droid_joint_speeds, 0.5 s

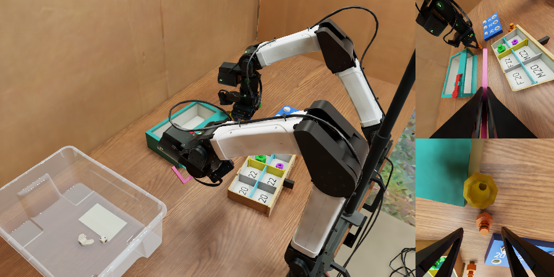R joints 16 126 98 -63 0 5, 407 -141 50, -2 -1 -100, 18 -98 0, 64. L joints 5 88 58 -43 52 108, 314 146 164, 25 -77 -59, -86 12 -51, 8. Camera -44 666 779, 46 -60 -66, -79 -61 0

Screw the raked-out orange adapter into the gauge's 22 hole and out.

[0.00, 0.01, -0.04, 0.06, 0.00, 0.00, 0.30, 0.00, 0.00, 0.00, 0.00, 0.00, 0.00, 1.00]
